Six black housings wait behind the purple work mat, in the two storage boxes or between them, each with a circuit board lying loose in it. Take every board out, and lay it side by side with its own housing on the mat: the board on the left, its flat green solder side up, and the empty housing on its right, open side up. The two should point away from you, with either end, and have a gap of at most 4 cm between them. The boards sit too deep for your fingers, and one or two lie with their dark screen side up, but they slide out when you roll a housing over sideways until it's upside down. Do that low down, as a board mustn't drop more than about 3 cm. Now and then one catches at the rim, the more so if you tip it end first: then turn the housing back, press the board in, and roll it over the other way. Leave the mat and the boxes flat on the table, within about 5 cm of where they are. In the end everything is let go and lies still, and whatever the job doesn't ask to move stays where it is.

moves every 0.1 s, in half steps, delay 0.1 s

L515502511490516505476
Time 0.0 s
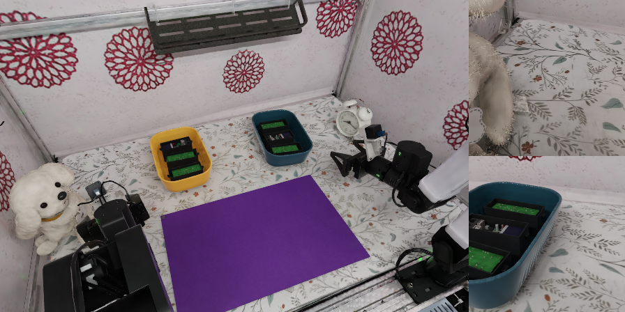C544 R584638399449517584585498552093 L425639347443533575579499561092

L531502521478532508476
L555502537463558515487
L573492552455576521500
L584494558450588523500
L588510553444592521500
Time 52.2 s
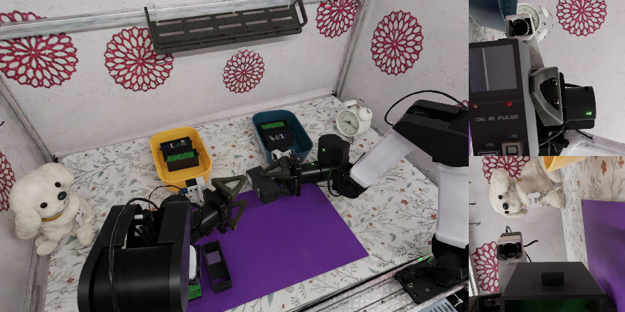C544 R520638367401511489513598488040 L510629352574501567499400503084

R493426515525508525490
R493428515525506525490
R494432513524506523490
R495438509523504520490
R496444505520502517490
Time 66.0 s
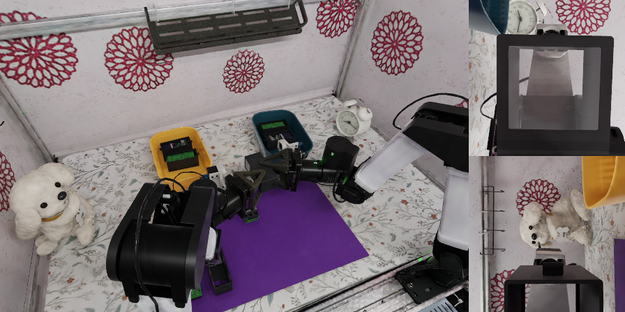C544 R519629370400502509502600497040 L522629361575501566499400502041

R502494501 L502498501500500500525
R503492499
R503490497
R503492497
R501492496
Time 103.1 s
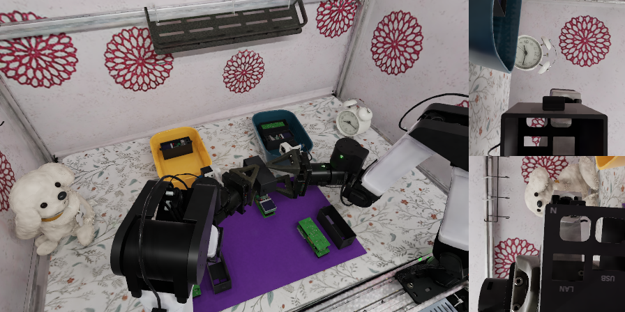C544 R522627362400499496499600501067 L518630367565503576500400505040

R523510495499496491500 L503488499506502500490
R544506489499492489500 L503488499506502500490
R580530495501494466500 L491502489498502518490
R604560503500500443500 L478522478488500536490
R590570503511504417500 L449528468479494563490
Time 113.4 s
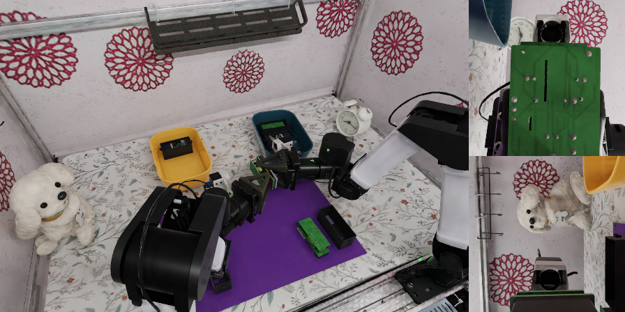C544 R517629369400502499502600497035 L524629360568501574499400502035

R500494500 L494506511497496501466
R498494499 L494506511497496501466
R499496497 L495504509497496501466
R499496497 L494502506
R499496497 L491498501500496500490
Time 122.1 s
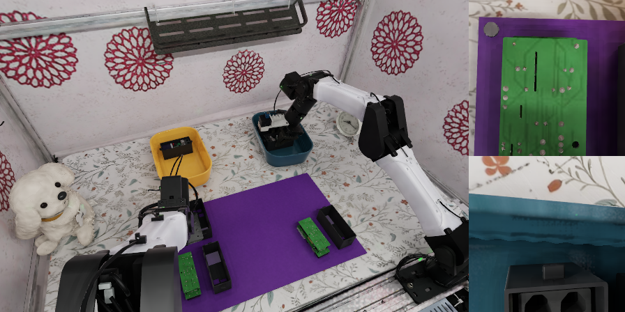C544 R537657428457590503473484595044 L468659338486589543594499533049

L507398504532500498500
R499468504508500503490 L521378511541502484500
R496436505515500507490 L537370517544504468500
R495392503519502513490 L559388526541510448536
R496348501523504518490 L572402537537512432536
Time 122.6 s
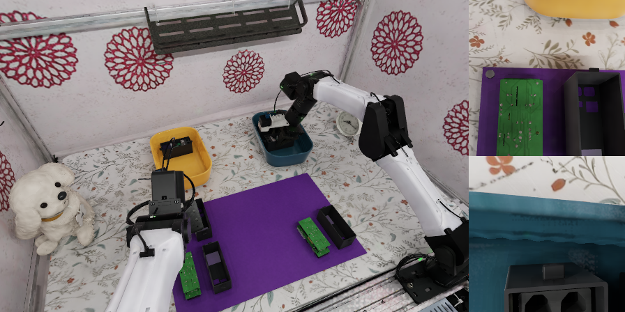C544 R538657428458591502473485595044 L471639340492577564594485529057

R484302486517514531490 L576438530527514427518
R474280464505524542490 L578458526520516422500
R462312437474540552490 L575466527517516424500
R451356418449550559490 L573478527513516422500
R451410414432552557490 L573478527513516422500
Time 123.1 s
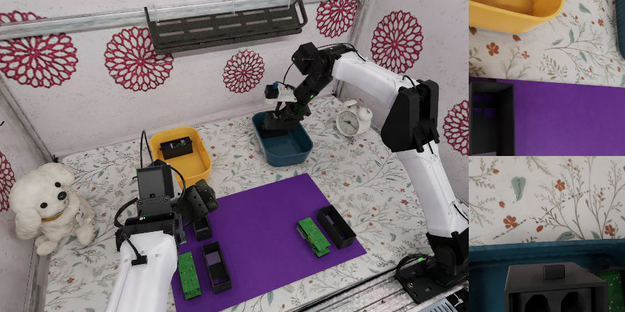C544 R536628421443582507489484598044 L483631345527564572581444520084

R446438416428552556490 L570466525515516423500
R443442424430550557490 L569454527521518425500
R442430428434550558490 L571446528523518425500
R442420434437548561490 L568444525525518426500
R443416437437548561490 L566440524525518426500
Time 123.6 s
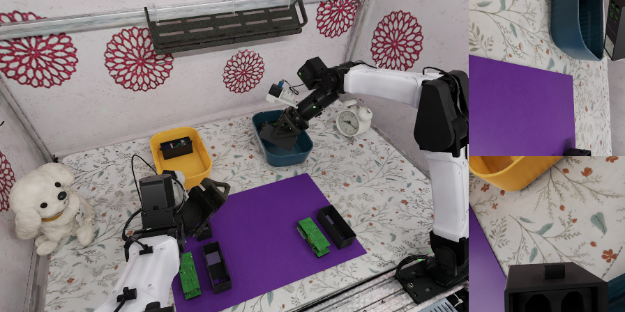C544 R531628402426567491523537590044 L495632348556542571548413513084

R447420438439546562490 L564438522526518429500
R448422440439546562490 L561438518528516429500
R453426446442546561490 L554450514524514443500
R454424455446548560490 L547460510518514453500
R458426456446548560490 L534454507519510468500
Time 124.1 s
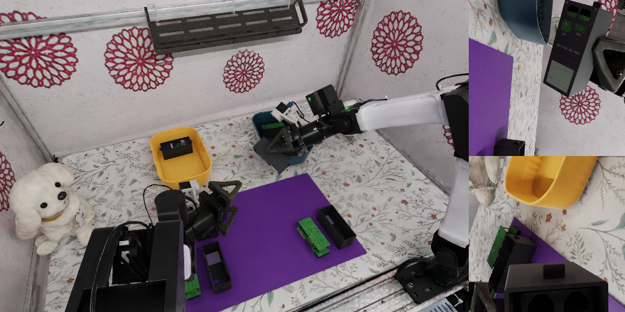C544 R525631385411544491535580549043 L506634351571514568510401510084

R462430456447550558490 L520452503519508481500
R469440454458542549490 L511456499516504489500
R475446454470534540490 L507468498513504494500
R479432476490524535490 L505482497508504496500
R482426492504518533490 L505488497
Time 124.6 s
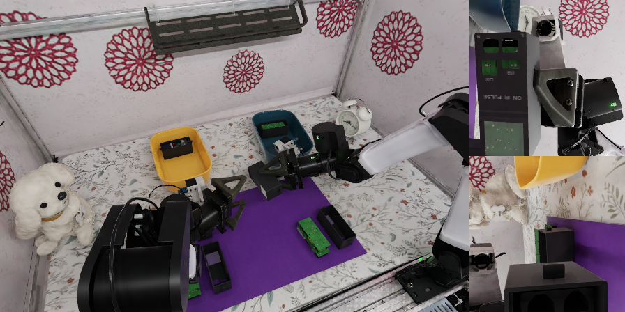C544 R521639369405531496531595503043 L509629352574502567500400503084

R486420510513514530490 L504492499
R493426515517512525490 L503494499
R497434516518510521490
R498438512518508521490
R498436512520506522490
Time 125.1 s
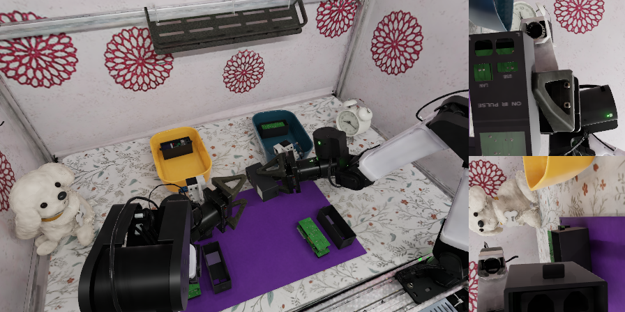C544 R519637368404527499527596497043 L510628352575501566499400502084

R499438510521506520490
R499442510519506519490
R497454508516504516490
R498470506511502510490
R497486503506500506490
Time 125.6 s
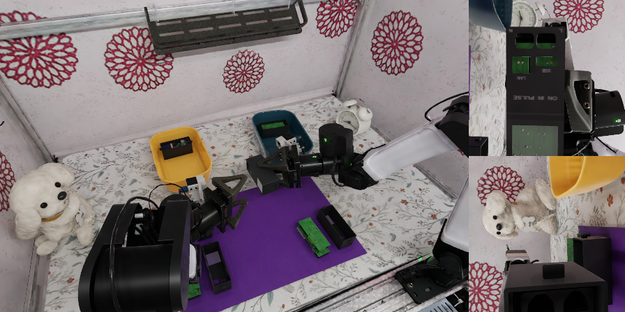C544 R519630369402520503520598503043 L510628351575500566499400502084

R498494499
hold
hold
R501504498
R500504500
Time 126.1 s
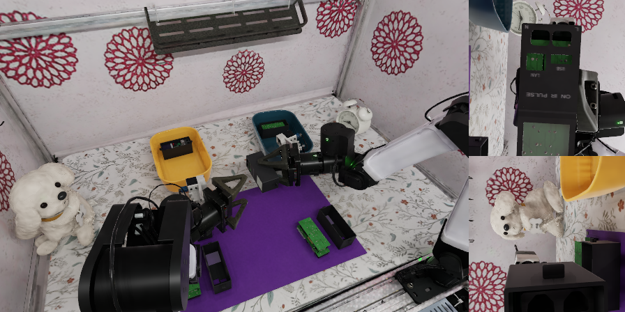C544 R519628370402517504518598505043 L510628352575500566499400502084

R500504500
R500504500
R500504500
R500504500
R500504500
L509508522496494501500
R500504500 L521516545494490500500
R500504500 L543520561494490500500
R500504500 L556522565494490500500
L550512546496494501500
L535502527500498500500
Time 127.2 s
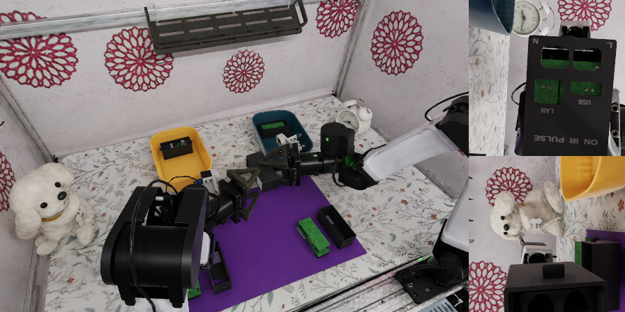C544 R519628370402517504518598505043 L520630359576502565499400503084

L511500512500498500460
L497504509497496501460
L494504506497496501460
L494508504496496501460
L495510503496496501460
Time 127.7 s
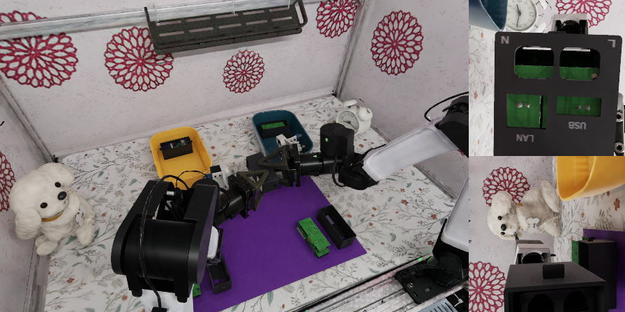C544 R519629370402519504519598505043 L524629361577500564499400501041

L495510503496496501460
L495510503496496501460
L494506500
L492502497500496500490
R498496499502500501526 L493502496
R498498499502500501526 L493502496
R500498500502500501523 L492502497
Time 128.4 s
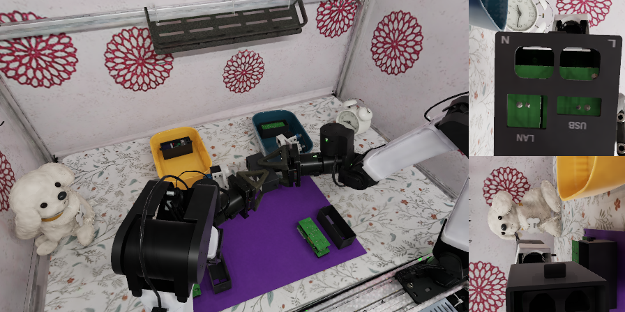C544 R519629370402518504518598505056 L523630361577502564500400503041

R502504501 L497488497
R502504501 L497488497506498500490
R501504503 L497488497
R523502495499496497500 L497488497
R546500488499490496500 L498488499
R596504486501488492500 L509518510499498510490
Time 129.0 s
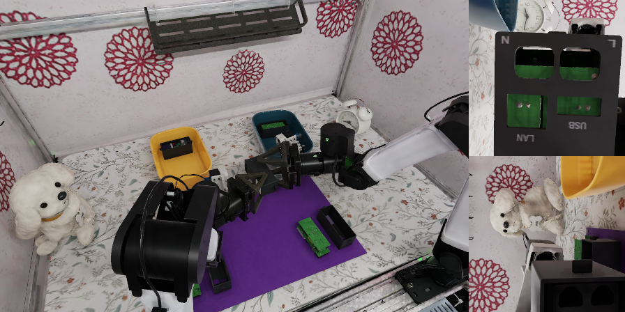C544 R519629369402517502518598506068 L523631361576503565500400505041

R637508489501488485500 L521546520492498523490
R666526482504492476500 L544590519481502544490
R676546466503492467500 L564622515473508561490
R674562453501494460500 L558632505470510570490
R671570450497496459500 L536634493468510576490
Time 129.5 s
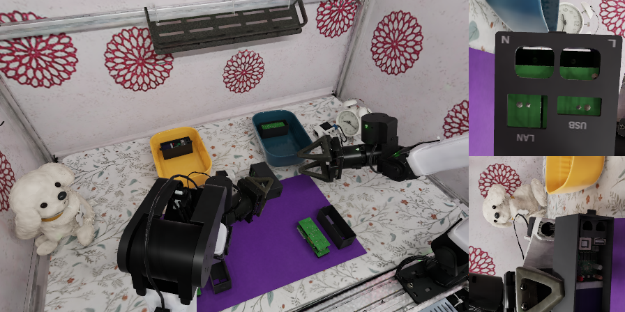C544 R548626371403525506525595516068 L529642364573522565519403511041

R646560467497500465500 L516594495473506567490
R623548484497504472500 L509550499480504554490
R580532487494502481500 L508522501485502546490
R551516487493502489500 L511504499489502539490
R522512478491498497500 L514494496490504537490
